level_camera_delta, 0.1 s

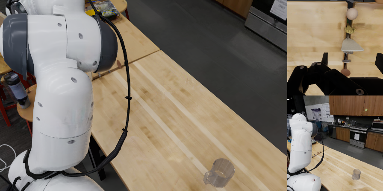R -319 667 842, 11 99 7, -55 0 84, 84. Camera 919, 0 75 66, 100 0 0

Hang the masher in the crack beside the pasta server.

done
